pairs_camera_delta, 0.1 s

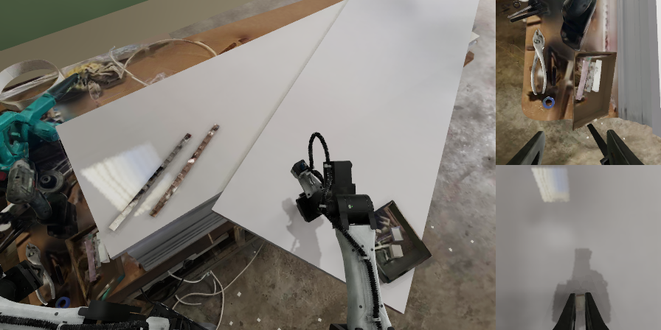R 155 98 787, -28 5 96, 86 -44 27, 10. L -519 265 652, -20 4 98, 81 -55 19, 59. Camera 970, 0 -50 -86

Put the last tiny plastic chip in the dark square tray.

R: position x=+6 y=-16 z=-47 rotation rx=+5.0 ry=-0.9 rz=+0.4 grip=-5 | L: position x=+0 y=+0 z=+0 rotation rx=+0.0 ry=-0.1 rz=+0.1 grip=-1
